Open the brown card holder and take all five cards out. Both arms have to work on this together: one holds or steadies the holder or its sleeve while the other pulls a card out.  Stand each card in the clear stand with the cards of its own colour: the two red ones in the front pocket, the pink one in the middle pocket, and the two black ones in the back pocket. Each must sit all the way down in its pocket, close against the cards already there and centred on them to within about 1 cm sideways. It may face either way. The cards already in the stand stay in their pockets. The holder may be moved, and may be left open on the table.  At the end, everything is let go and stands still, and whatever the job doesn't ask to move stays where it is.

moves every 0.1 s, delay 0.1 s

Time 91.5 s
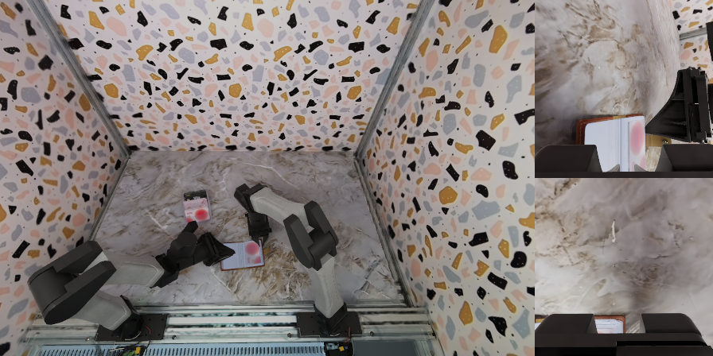C551 R499716345506600499599494515011 L476713330567550555553416512015

R499513501
R499512501
R499512501
R499512501
R499512501
R494512501
R489512501
R486511501
R483511501
R481512502
R481512502
R483512502
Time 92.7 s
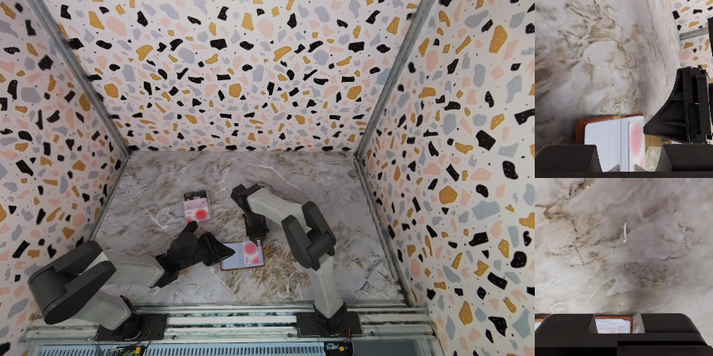C551 R496716345506600500598494517011 L476713330567550555553416512015

R483512502499503499500
R485513502499503499500
R488513503499503499500
R491512503498503499500
R493512503498503499500
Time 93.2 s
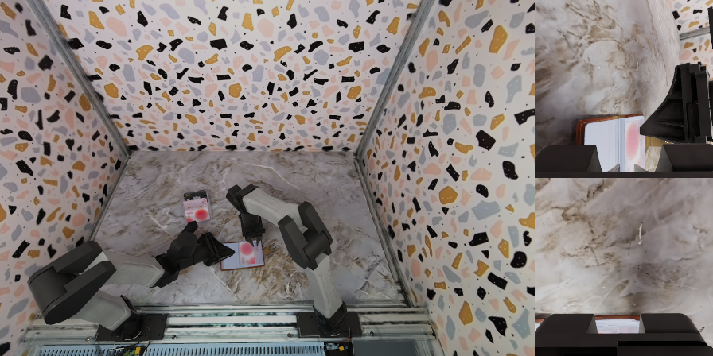C551 R494716344506600500598494517011 L476713330567550555553416512015

R493512503498503499500
R493512503
R493512503
R500500500500500500500
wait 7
L504504501
L509507501
L508506502
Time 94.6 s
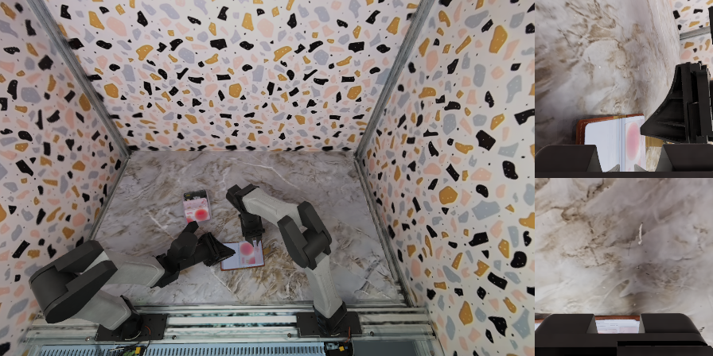C551 R494716344506600500598494517011 L476714330567551554553416512015

L509502503
L509499505
L508498505
L507499504
L507499504
